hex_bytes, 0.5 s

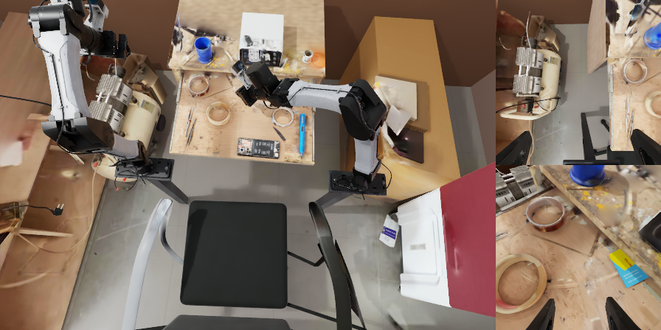R -10 873 576, -52 68 52, 68 -5 74, 50. L -403 672 573, 2 89 45, 100 1 -6, 95. Camera 985, 1 95 30, 100 -1 0

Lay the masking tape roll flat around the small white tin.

8006B68B38C674C7697AC800800800800800800000
